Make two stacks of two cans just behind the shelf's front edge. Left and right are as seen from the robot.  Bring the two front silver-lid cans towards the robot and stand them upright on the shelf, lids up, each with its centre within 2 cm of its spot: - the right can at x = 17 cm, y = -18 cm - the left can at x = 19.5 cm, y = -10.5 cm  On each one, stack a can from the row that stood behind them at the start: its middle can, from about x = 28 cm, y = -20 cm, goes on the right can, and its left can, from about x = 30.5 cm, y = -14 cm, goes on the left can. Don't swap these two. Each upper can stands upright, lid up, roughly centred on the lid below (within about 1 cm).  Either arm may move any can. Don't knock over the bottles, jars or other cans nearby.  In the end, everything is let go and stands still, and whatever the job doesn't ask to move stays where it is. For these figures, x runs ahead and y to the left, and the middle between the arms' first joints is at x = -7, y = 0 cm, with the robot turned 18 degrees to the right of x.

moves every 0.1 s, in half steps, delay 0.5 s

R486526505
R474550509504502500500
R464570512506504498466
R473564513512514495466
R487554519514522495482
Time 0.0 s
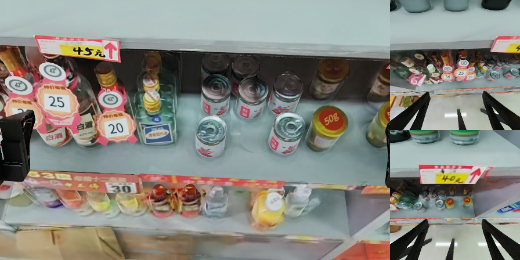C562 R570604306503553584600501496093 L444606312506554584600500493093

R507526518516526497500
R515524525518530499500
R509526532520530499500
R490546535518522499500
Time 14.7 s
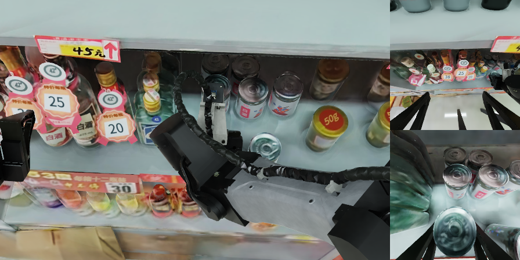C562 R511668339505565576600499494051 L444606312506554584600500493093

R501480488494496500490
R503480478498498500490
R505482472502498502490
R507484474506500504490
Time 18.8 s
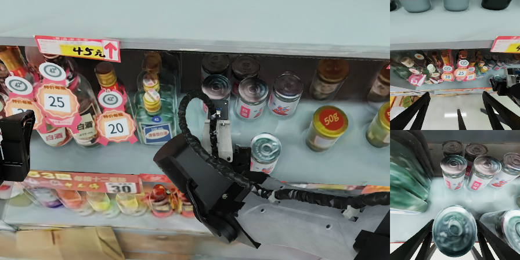C562 R513669332504564576600499495071 L444606312506554584600500493093

R513400523516498505500
R536420538516498501500
R558466551514496495500
R559492555512494495500
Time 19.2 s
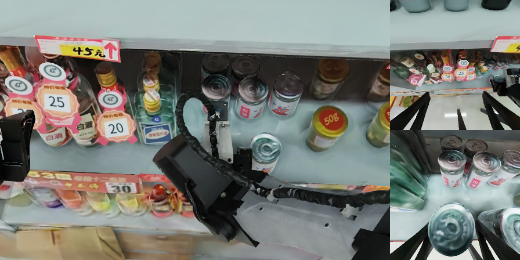C562 R514668331506566575600496496071 L444606312506554584600500493093

R544508550510490500500
R518498535510488502500
R506492536510486506489
R501496532510486504489
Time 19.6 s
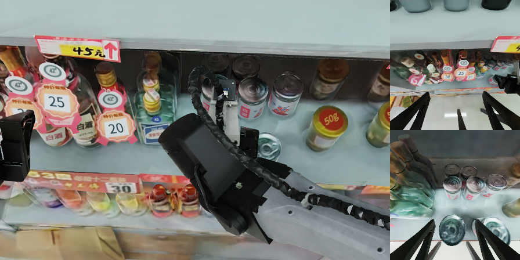C562 R519655337507559580600498493071 L444606312506554584600500493093

R511502532508490504493
R509504526506490504500
R503500522506492504500
R501498520506492504500
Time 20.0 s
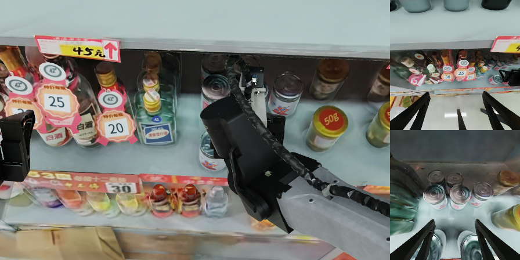C562 R525656342506557582600497495067 L444606312506554584600500493093

R501498518506492504500
R505500518504494504500
R507500518504494504500
R503500512504494504500
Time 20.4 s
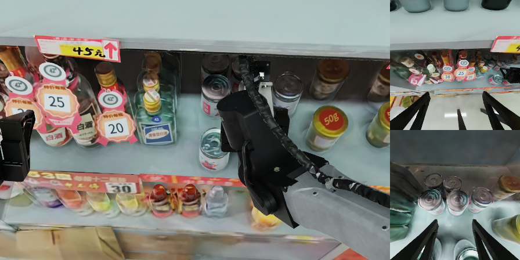C562 R529657346505555583600497496061 L444606312506554584600500493093

R498498508504494504500
R494496504504494502500
R494496504504494502500
R494498502
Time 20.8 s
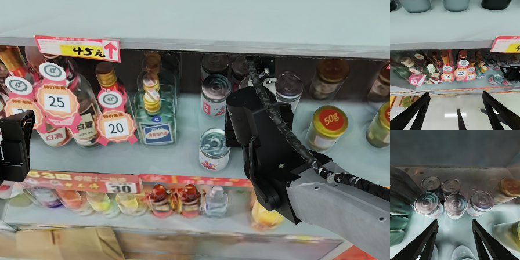C562 R530658349504554584600498497061 L444606312506554584600500493093

R496500502
hold
hold
hold
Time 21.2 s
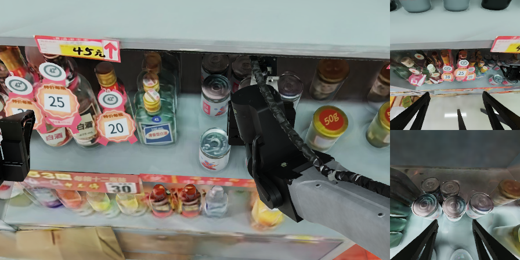C562 R530658349503553585600498498061 L444606312506554584600500493093

hold
hold
hold
hold
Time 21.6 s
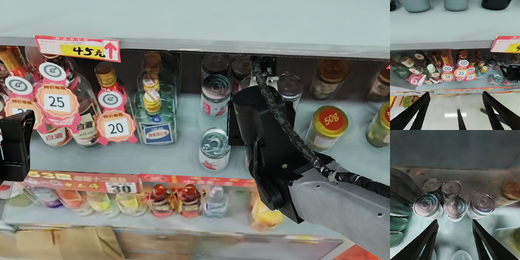C562 R530658349501553585600499500061 L444606312506554584600500493093

R502512510492502500500
R503522522486502501500
R502532536480502501500
R496528544478500503500
R494524542480498503500
R494526536480498503500
